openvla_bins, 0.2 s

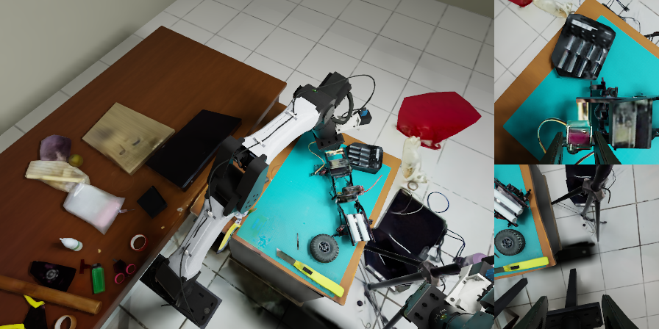R 317 264 492, 20 28 94, 71 61 -33, 54. L 251 -61 803, 50 35 79, 14 87 -48, 30. Camera 784, 0 -48 -88

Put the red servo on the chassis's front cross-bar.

128 128 128 128 128 128 149 128 128 128 128 128 128 68
